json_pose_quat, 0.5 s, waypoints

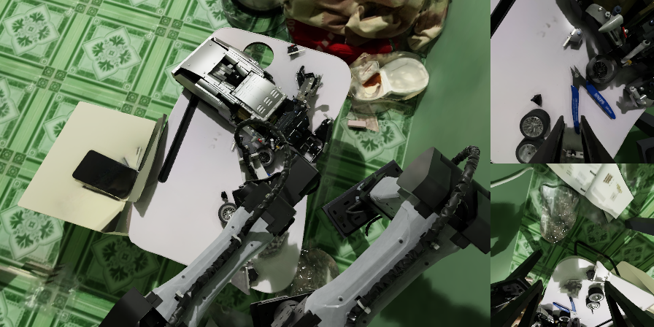R -74 1 97, 0 -1 -100, 36 93 -1, 84. L 153 -80 55, 36 -8 -93, -24 -97 -1, 24. Camera 59 5 799, 20 -13 -97, -54 -84 0
{"right": {"position": [-0.074, 0.001, 0.097], "rotation": [0.001, 0.181, 0.983, -0.004], "gripper": 0.084}, "left": {"position": [0.153, -0.080, 0.055], "rotation": [0.019, 0.974, -0.121, 0.188], "gripper": 0.024}}

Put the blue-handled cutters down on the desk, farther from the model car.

{"right": {"rotation": [0.001, 0.181, 0.984, -0.004]}, "left": {"position": [0.169, -0.089, 0.015], "rotation": [0.018, 0.976, -0.112, 0.186], "gripper": 0.023}}
